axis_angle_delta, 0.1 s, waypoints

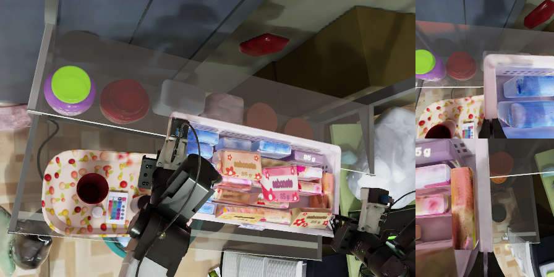R 340 -350 361, 52 3 -85, -4 -100 -6, 6. L 430 37 334, 72 -13 -68, -1 -98 18, 5. Camera 261 245 1071, 26 -35 -90, 10 -92 39

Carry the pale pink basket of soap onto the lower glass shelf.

right position: -1.7 -2.0 -3.9; rotation: 0.55 0.07 0.83 5.6; gripper: 0.0
left position: -2.6 -1.7 -2.1; rotation: 0.72 -0.27 0.64 4.2; gripper: 0.0
